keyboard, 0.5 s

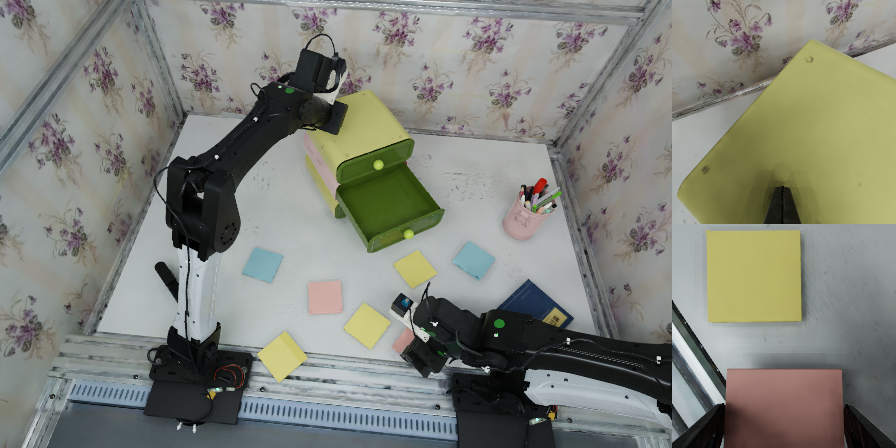R 180 832 268, -34 90 29, 63 -1 77, 75. L 4 635 724, 33 68 65, 89 1 -45, 0. Camera 875, 1 83 56, 100 -2 0

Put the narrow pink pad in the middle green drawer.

R> a1 r1 x41 L> d1 s1
